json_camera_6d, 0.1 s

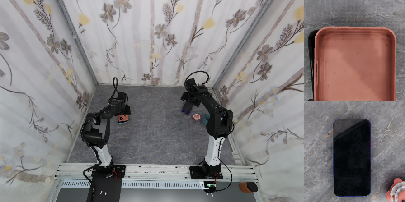R 304 5 970, 19 30 94, 85 42 -30, 95. L -229 91 971, -10 29 95, 99 -10 13, 76. Camera 891, 4 -60 -80
{"right": {"position": [0.304, 0.005, 0.970], "rotation": [0.484, -0.858, 0.173, 0.855, 0.421, -0.305], "gripper": 0.095}, "left": {"position": [-0.229, 0.091, 0.971], "rotation": [-0.130, -0.953, 0.272, 0.987, -0.098, 0.129], "gripper": 0.076}}

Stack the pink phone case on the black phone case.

{"right": {"position": [0.305, 0.005, 0.970], "rotation": [0.484, -0.858, 0.172, 0.854, 0.421, -0.304], "gripper": 0.095}, "left": {"position": [-0.241, 0.087, 0.968], "rotation": [-0.200, -0.960, 0.197, 0.970, -0.165, 0.180], "gripper": 0.069}}
